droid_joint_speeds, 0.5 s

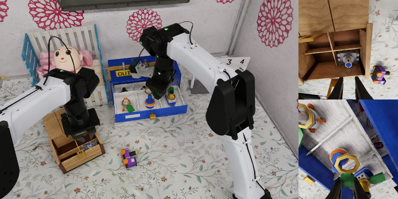R joints 23 127 128 -85 -2 -30, 409 -126 151, 8 8 -99, 79 -61 2, 21. L joints -28 110 91 -72 1 -43, 309 130 102, -2 0 -100, 25 -97 -1, 21. Camera -119 2 745, 65 -12 -76, -18 -98 0

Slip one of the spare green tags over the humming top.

[0.00, 0.01, 0.02, -0.01, 0.00, 0.00, 0.90, 0.00, 0.00, 0.00, 0.00, 0.00, 0.00, 0.77]
